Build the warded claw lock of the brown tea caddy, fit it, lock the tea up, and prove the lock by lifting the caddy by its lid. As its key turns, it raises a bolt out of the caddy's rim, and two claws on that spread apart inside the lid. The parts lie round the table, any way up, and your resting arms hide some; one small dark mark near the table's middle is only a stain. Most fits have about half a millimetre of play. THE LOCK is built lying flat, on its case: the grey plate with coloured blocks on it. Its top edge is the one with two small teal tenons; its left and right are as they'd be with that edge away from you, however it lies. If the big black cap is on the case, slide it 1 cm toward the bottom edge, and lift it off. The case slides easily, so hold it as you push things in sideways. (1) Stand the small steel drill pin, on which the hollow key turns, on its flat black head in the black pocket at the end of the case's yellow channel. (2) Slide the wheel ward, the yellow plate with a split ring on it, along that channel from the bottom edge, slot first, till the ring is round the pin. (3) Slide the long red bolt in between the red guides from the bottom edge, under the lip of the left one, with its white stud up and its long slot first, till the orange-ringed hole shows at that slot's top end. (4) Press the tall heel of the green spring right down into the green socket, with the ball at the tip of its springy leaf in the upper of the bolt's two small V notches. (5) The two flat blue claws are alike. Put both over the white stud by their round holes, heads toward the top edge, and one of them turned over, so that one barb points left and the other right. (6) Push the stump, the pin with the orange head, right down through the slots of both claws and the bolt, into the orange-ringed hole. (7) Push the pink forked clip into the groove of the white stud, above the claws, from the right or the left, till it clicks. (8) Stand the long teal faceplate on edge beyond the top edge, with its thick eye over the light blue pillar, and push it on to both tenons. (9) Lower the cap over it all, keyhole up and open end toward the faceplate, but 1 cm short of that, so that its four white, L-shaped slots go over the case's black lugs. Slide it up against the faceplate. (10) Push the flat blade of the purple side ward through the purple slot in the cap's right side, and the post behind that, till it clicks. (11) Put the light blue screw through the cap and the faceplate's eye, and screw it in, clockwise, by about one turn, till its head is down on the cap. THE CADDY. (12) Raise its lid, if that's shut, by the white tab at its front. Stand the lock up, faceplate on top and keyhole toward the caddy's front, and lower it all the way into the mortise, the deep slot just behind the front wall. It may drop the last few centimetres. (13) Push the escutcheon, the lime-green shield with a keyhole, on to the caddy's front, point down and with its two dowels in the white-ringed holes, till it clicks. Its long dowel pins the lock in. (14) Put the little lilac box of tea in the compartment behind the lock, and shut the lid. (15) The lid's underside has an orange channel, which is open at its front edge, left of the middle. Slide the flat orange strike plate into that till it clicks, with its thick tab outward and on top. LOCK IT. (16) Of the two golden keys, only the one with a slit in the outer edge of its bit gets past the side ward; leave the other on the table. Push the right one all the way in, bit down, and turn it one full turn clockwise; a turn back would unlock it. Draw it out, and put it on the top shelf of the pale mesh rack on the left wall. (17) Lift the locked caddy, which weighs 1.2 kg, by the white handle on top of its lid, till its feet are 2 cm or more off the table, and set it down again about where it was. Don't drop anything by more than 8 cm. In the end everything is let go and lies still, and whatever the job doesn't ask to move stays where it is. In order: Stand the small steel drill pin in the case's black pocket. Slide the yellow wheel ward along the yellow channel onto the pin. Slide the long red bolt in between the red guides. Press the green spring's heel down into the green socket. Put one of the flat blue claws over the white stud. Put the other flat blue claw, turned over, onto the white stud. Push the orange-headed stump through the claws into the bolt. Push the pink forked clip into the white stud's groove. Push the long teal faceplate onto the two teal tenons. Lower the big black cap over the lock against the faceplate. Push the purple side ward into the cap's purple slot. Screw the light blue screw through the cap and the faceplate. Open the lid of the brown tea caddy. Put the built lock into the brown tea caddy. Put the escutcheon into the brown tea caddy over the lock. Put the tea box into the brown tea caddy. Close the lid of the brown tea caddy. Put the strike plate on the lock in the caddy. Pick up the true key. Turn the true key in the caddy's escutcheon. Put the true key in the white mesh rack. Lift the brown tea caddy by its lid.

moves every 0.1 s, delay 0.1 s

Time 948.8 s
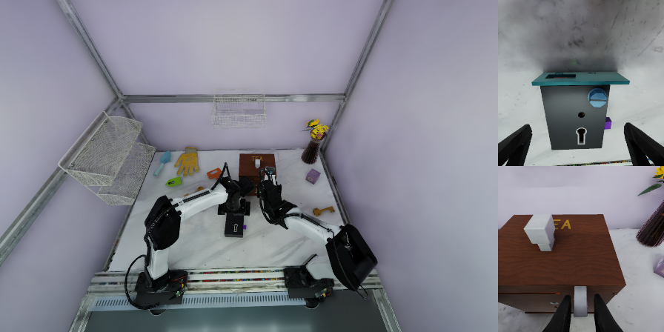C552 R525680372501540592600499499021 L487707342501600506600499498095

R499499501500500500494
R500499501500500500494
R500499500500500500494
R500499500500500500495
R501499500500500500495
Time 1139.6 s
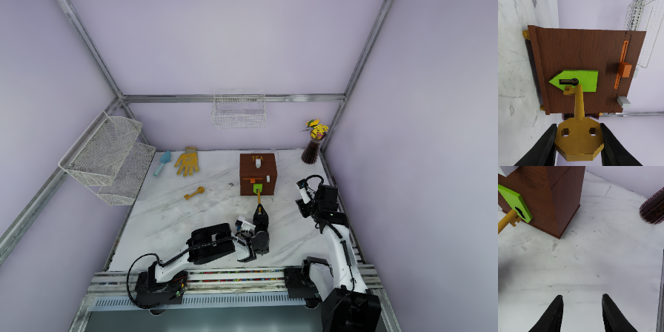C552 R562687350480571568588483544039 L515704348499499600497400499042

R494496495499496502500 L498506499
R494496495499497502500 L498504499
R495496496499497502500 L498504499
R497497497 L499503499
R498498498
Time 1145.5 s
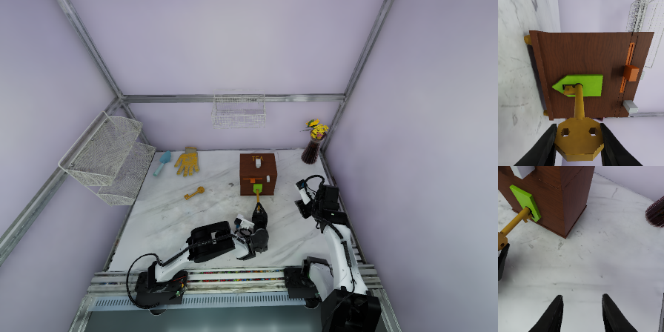C552 R560685348476571566587485547039 L514705351499500600500400500042

L501500505
L501500505
L500500506
L500500507
L501500508
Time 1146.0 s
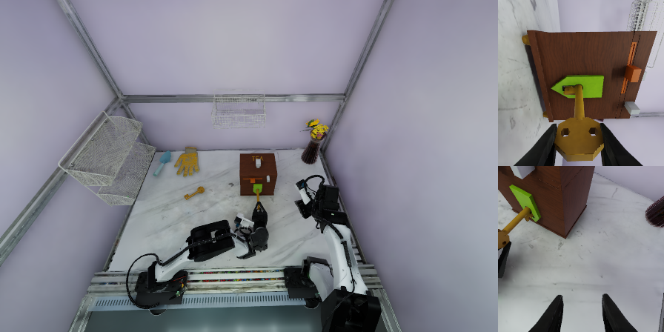C552 R560685348476571566587485547039 L514705353499500600500400500042

L501500508
L501500508
L501500507
L501500508
L500500509
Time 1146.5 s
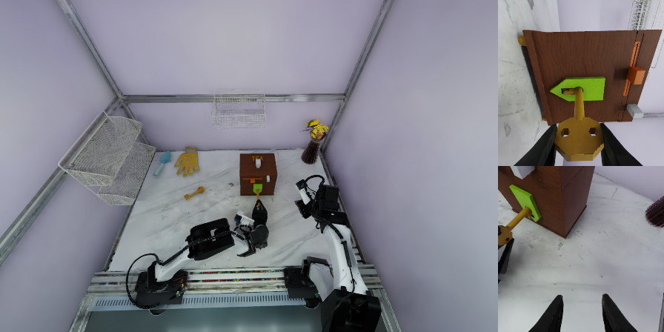C552 R560685348476571566587485547039 L514705355499501600501400501042

L501500510
L501500510
L501501510
L501501511
L501501511501500497500
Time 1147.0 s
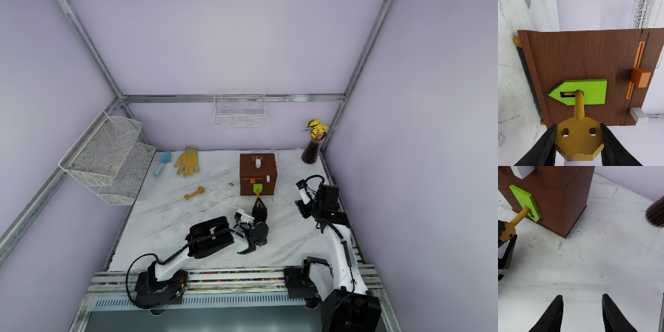C552 R560685348476571566587485547039 L514705358500501600502400501042

L501500512501500497500
L501501512501500497500
L501501511502499496500
L501501511502499496500
L501501511502499496500
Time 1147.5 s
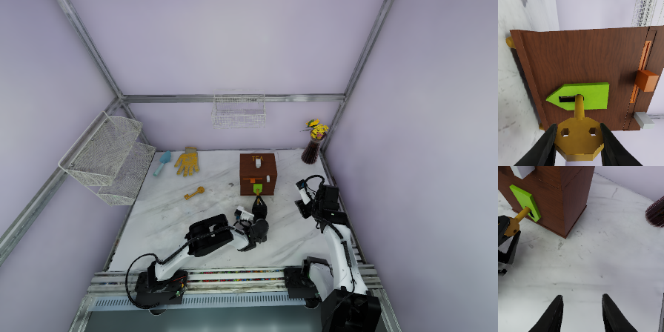C552 R560685348476571566587485547039 L513705361500502600503400502042

L500501511502500496500
L500501511502500496500
L500501510502499496500
L501501509502499496500
L501501507502499496500
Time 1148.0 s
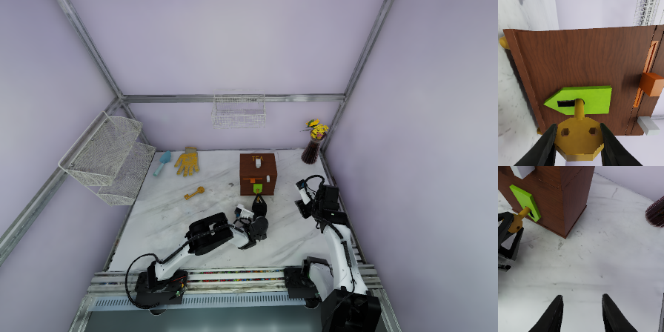C552 R560685348476571566587485547039 L513705363500502600503400502042

L501501506502499496500
L500501504502499496500
L501501504502499496500
L500501504502499496500
L500501504502499495500
L500501503502500496500
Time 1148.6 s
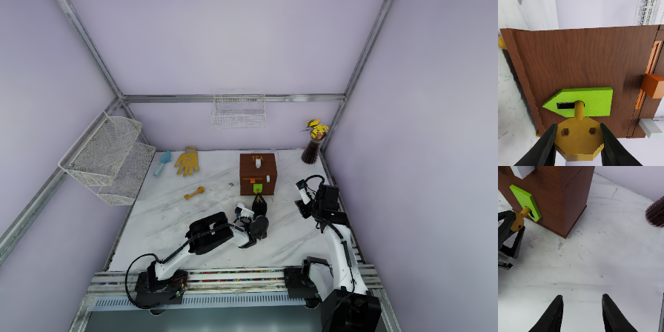C552 R560685348476571566587485547039 L514705364499502600503400502042

L500500501501500497500
hold
hold
hold
L500500501500500503507
L500500500500500507500
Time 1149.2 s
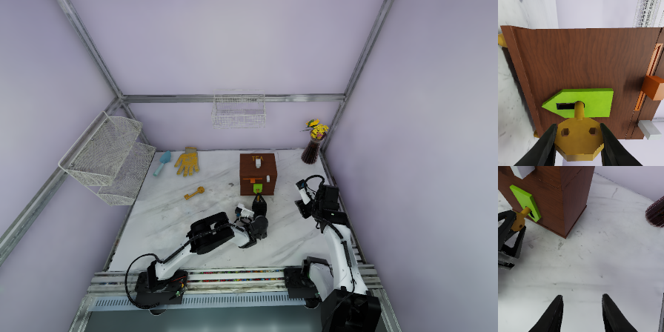C552 R560685348476571566587485547039 L514705365499501600500400501042

L500500500500500519500
L500501500500500530500
L500501500500500542500
L500500500500500550500
L500500500500500557500
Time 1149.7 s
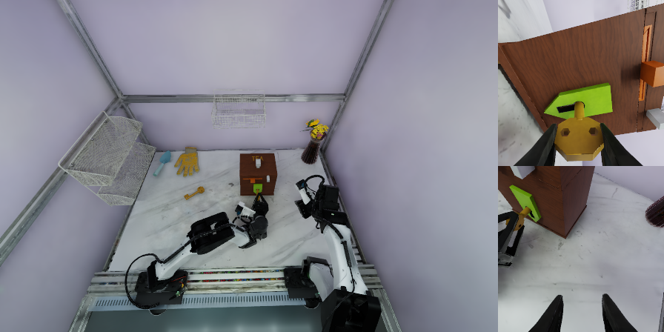C552 R560685348476571566587485547039 L514705364499500600527404501042

L500500500499500562500
L500500500499500565500
L500500501499500567500
L500500501499500568500
L500500500499500569500
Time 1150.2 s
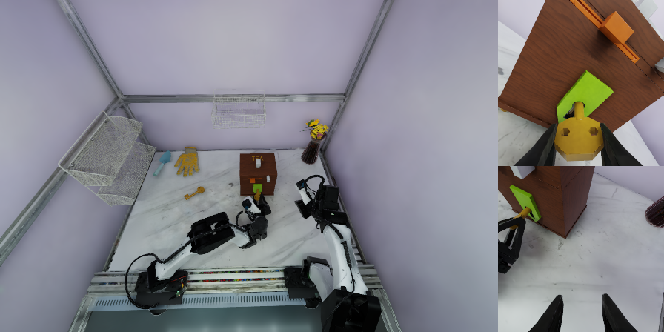C552 R560685348476571566587485547039 L514704364499501600587451502042

L500500500499500569500
L501500500499500569500
L501500500499500569500
L500500501499500569500
L500501500499500569500
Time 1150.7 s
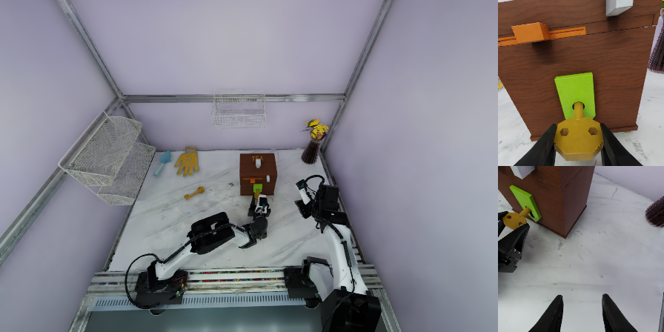C552 R560685348476571566587485547039 L515704365498501600598519502042

L500501500499500569500
L500501500499500568500
L500501500499500567500
L500501500499500562500
L500501499499500559500
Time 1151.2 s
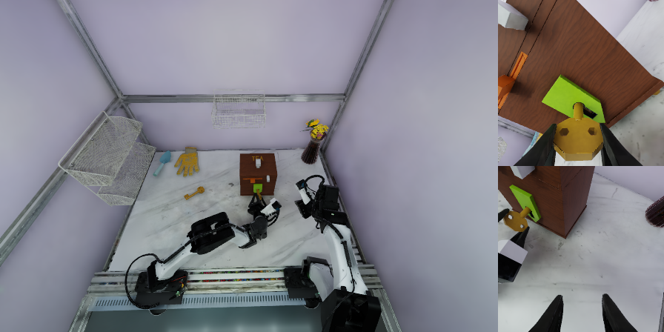C552 R560685348476571566587485547039 L515705365498500600556583501042

L500501499499500550500
L500501499499500542500
L500501499499500530500
L500501499500500522500
L500500499500500513500
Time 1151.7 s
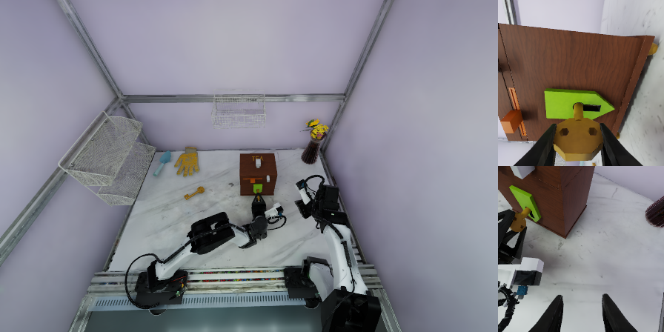C552 R560685348476571566587485547039 L516705365498500600505600500042

L500500499500500508500
L500501499500500504500
hold
hold
hold
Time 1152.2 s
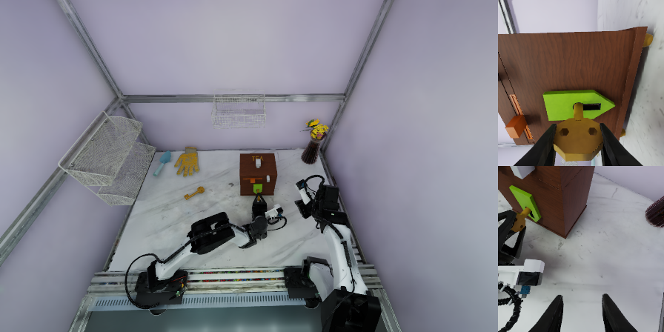C552 R560685348476571566587485547039 L516705365498500600499600500042

hold
L500500499500500500522
L500500499500500500522
L499502499499500501513
L499506498498500503500
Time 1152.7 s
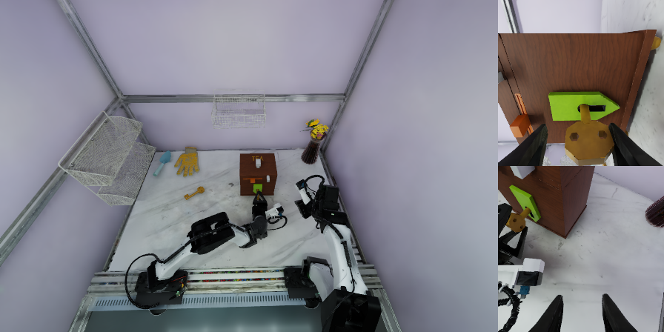C552 R560685348476571566587485547039 L516704365498498600501600502063

L499507498498500503500
L499506498498500503500
L498506498498500503500
L499505498
L498504498499500480500
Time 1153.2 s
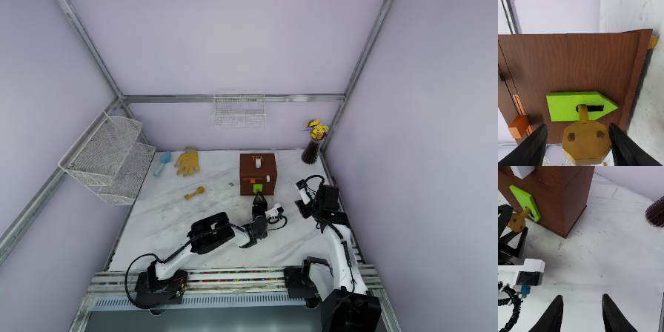C552 R560685348476571566587485547039 L516705365498499600499600501063

L499501499500500458500
L499499499500500438500
L500498499501500428500
L500498499501501422500
L500498499501501419500
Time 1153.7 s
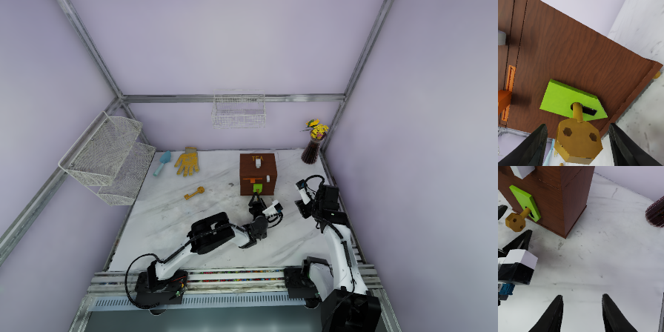C552 R560685348476571566587485547039 L516706365498501600551586500063

L500498499501501417500
L500497499501500416500
L500497499501500416500
L500497499501500416500
L500497499501500416500
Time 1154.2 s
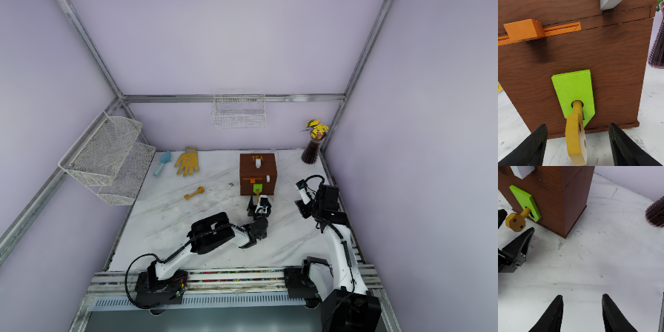C552 R560685348476571566587485547039 L515705365498501600600495502063

L501497499501501417500
L501497499501501417500
L501497499501501417500
L500497499501500417500
L500497499501500417500
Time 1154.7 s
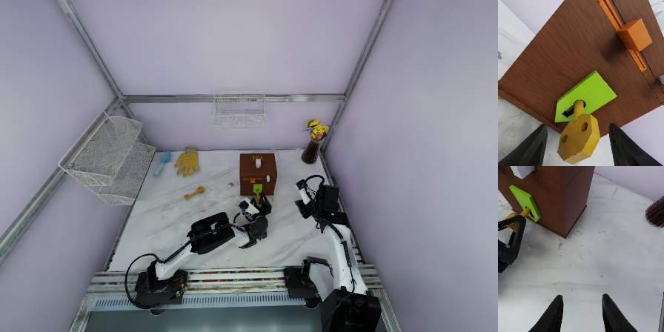C552 R560685348476571566587485547039 L514705365499501600558418502063

L500497499501500440500
L500497499501500463500
L501497499501500482500
L501497499501500491500
L501497499500500496500
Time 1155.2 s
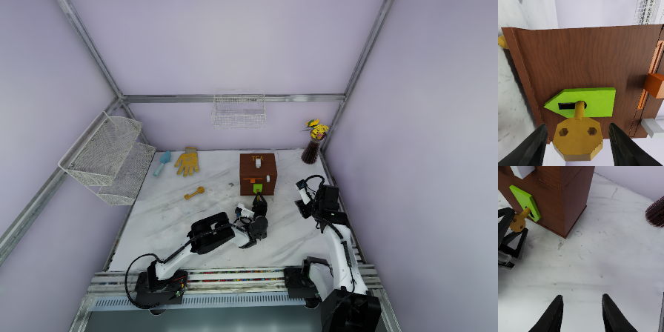C552 R560685348476571566587485547039 L514706365499501600502400501063

L501498499
L501498499
L500498500
L500498500
L500498500
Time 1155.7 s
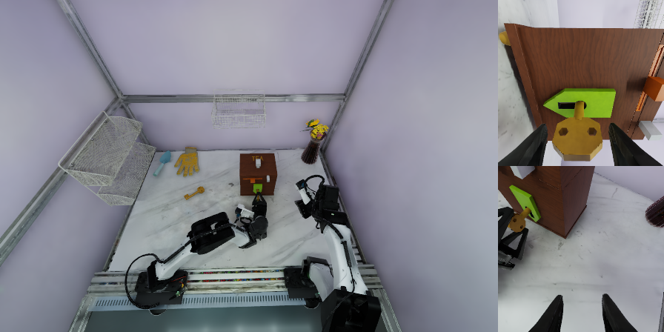C552 R560685348476571566587485547039 L514706365499501600498400501063

L500498500
hold
L500498500
L500498500
L500497500
L500497500
L500497500
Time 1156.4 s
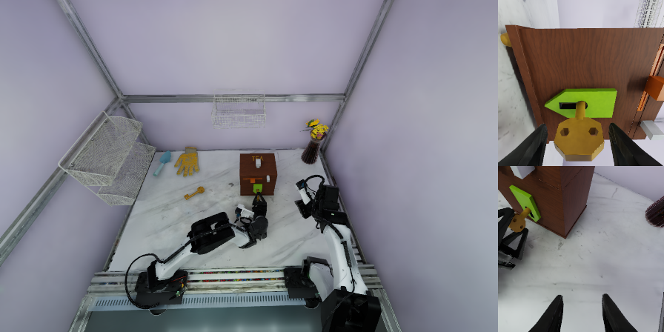C552 R560685348476571566587485547039 L514706365499501600500400501063

L500497500
L500498500
hold
hold
hold
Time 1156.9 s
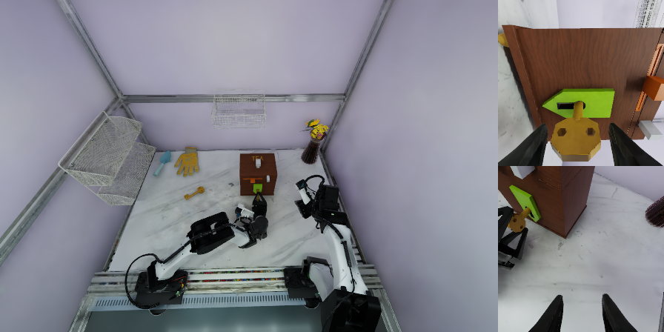C552 R560685348476571566587485547039 L514705365499501600500400501063

L500500500501500500495
L500500500501500500495
L500500500501500499494
L500500500500500499494
L500501500500500499494
L500502500500500499494
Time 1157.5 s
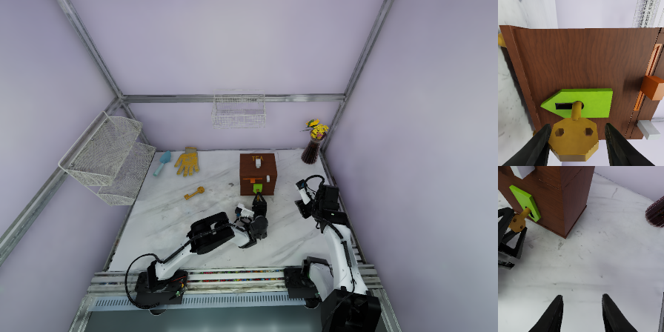C552 R560685348476571566587485547039 L514705365499500600500400500054

L500502500500500499494
L500501500500500499494
L500501500500500499494
L500502500500500500494
L500502500500500500494
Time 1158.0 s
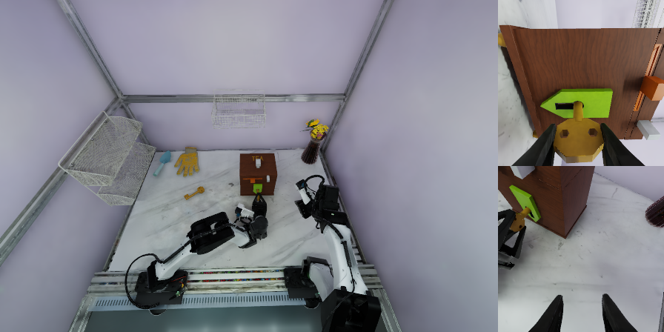C552 R560685348476571566587485547039 L514705365499500600500400500043

L500501500500500500494
L500501500500500500495
L500501500500500500495
L500501500500500500507
hold
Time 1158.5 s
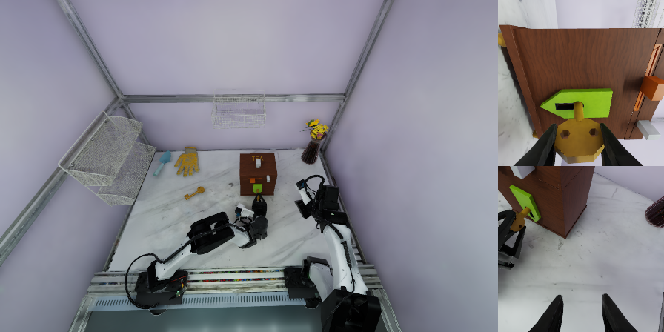C552 R560685348476571566587485547039 L514705365499500600499400500042

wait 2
L500501501500500504500
L500501502500500508500
L500502502500500520500
L501501501500500530500
L501502501499500542500
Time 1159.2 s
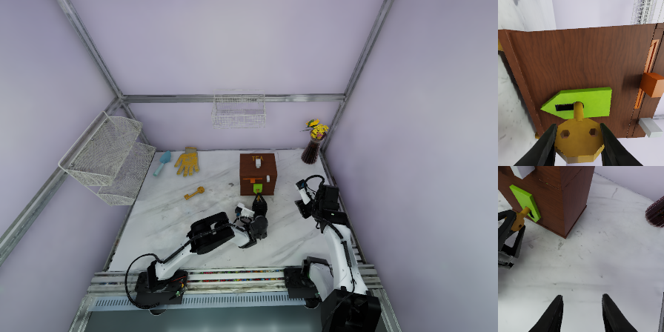C552 R560685348476571566587485547039 L514704365499500600508400500042

L501502501499500550500
L501501501499500557500
L501501501499500562500
L501501501499500565500
L500501501500500567500
